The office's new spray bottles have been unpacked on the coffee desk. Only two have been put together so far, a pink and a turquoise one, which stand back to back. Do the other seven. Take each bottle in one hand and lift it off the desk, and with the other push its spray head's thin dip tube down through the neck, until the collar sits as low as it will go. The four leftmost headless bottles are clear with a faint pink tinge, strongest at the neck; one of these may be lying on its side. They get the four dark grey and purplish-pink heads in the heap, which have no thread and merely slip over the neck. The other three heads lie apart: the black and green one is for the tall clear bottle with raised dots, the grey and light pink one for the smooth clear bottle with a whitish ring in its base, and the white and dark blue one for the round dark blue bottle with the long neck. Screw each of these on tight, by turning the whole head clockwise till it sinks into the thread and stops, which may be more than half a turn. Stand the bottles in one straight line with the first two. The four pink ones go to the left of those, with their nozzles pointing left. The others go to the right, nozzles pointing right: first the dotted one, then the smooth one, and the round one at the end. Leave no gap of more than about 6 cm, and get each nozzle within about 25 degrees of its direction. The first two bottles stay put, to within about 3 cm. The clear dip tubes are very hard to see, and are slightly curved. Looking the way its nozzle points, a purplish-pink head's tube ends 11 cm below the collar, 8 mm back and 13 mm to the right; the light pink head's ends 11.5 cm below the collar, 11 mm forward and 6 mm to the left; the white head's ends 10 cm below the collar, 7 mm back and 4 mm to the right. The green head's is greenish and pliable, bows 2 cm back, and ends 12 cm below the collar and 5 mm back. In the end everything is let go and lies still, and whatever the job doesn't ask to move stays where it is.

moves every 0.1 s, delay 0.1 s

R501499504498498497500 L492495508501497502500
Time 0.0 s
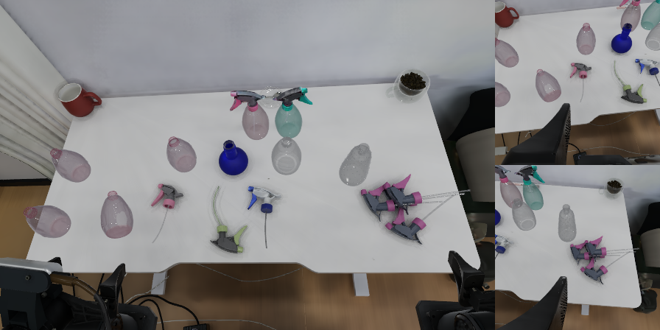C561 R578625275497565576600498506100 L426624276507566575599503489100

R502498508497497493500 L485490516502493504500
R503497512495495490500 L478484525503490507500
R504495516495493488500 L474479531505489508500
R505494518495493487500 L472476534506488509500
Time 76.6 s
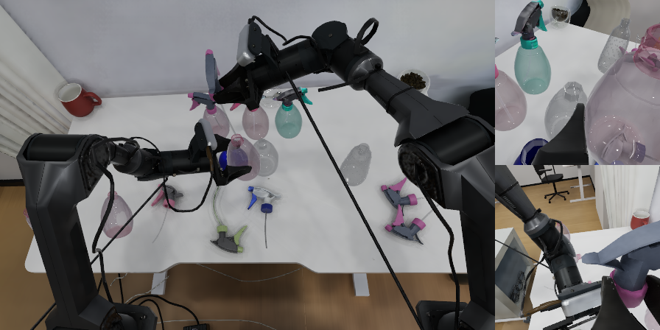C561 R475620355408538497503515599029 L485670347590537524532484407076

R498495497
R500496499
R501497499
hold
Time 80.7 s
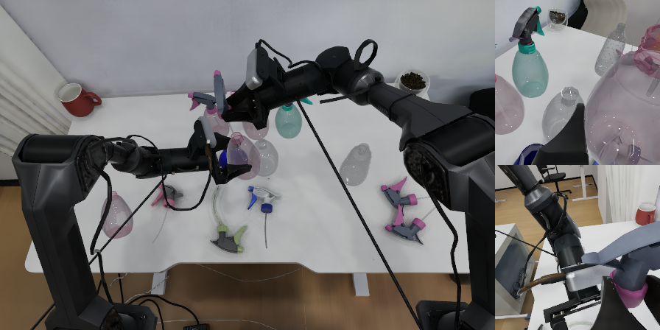C561 R478631351407538496502516599029 L485666347590537523531483406076

R506513498492501504490 L498487502
R504514497492500504490 L498493503
R502515496492500504490 L498496503
R501515496492499504490 L498498503
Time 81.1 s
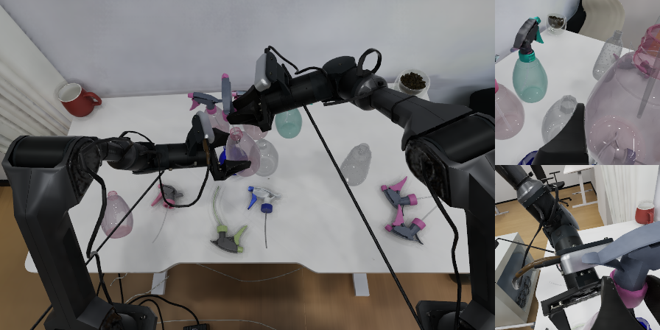C561 R480634352406533496504522597029 L485663347591536522530483406076

R502515496492499504490 L498497503
R502514496492499504490 L498497503
R502514496492499503490 L497498503
R501512496493499503490 L497498503
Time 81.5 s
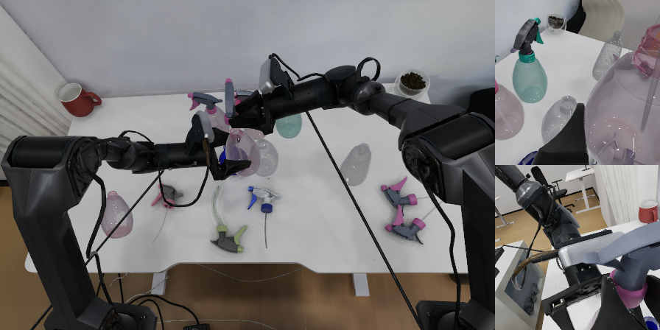C561 R481637352404528495503529596029 L485662347591536522530482406076

R501510496495499502490 L498499503
R501508496496499501490 L498499503
R501507496497499501490 L499500502
R500506496
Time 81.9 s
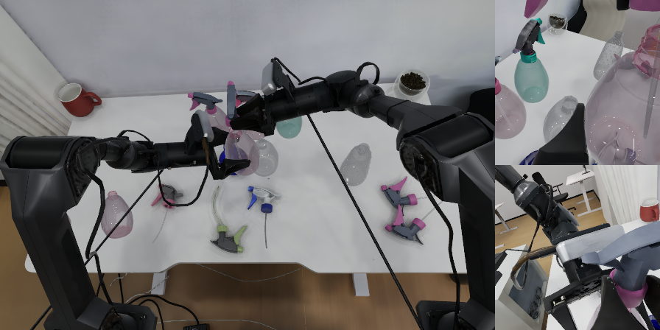C561 R481638352404526495503533594029 L485662347590537523531483406076

R500506496
R500506496
R500506495
R500505496
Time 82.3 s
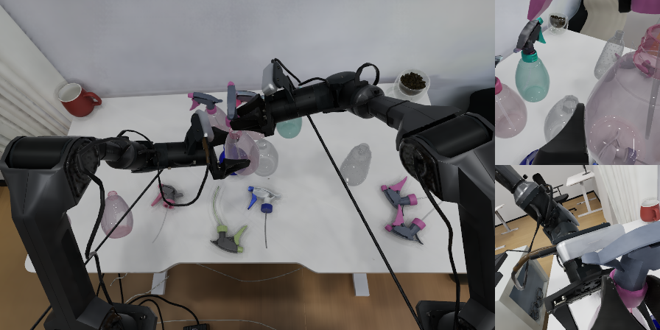C561 R481639351403525494503533594029 L484662347590537523531483406075

R500503497
hold
hold
hold
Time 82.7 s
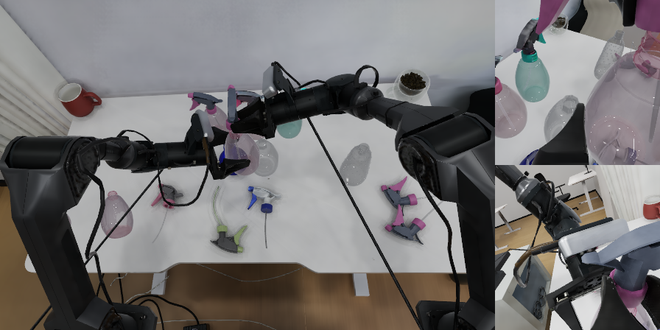C561 R481640350403525493502535594029 L484662347590537523531483406075

hold
R502506499500499500490
R504512498501498500490
R502511495
R499508493
R497503493
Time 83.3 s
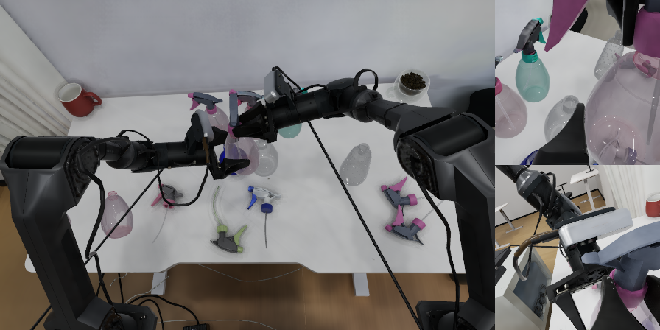C561 R482643349404525492501534594029 L484662347590537523531483406075

R495502492
R496502492
R496503493
R494503494
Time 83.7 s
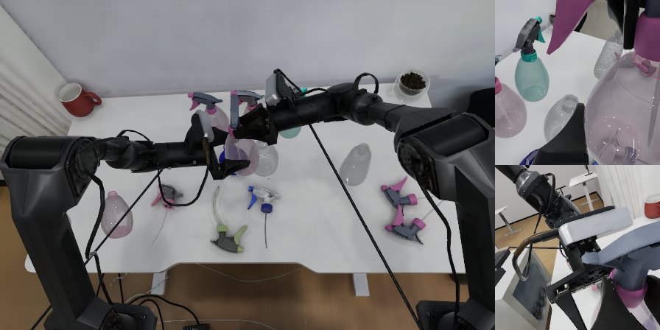C561 R482643349403523493502535594029 L484662347590537523530484406075

R492504495
R491504496
R490505498
R491505498
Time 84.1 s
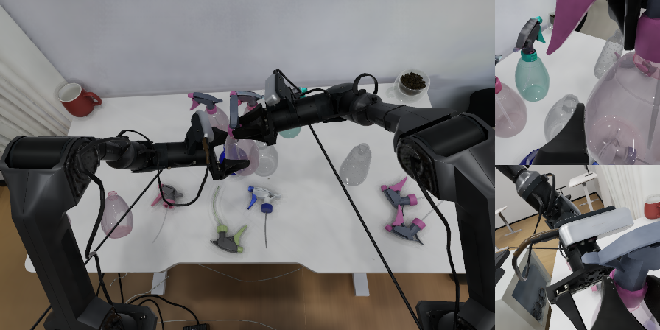C561 R481643349403523493502534594029 L484662347590537523531484406075

R493505497
R497505495
R499504494
R501504492
R504504491
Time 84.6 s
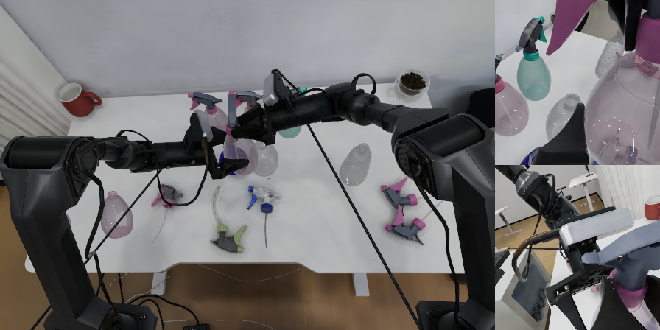C561 R481644349403523493501534594029 L484662348590537523531484406075

R505503490
R506500491
R504501492
R502501493 L497500502
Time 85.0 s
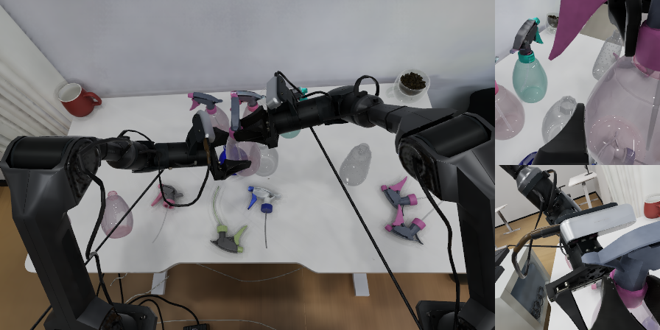C561 R482644348403524494502533594029 L485662347590537522530483406075

R498502495501498497490 L496500503
R495503496503498496490 L497500502
R493504498504497495490 L497500502
R493504499505497495490 L497500502
R496505498510497492490
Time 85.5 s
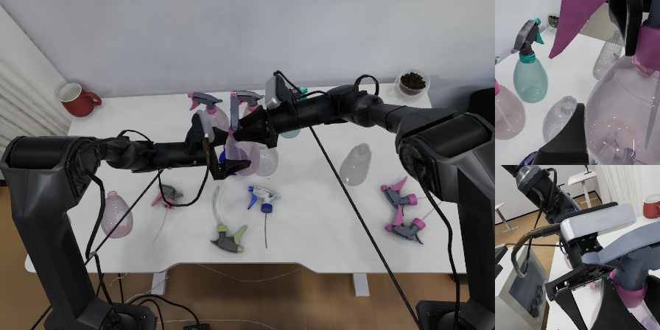C561 R482644348403525494502531595029 L485662347590537522530484406075

R498506497514496490490
R500507498514496490490
R501507498513497491490
R501505498509498494490
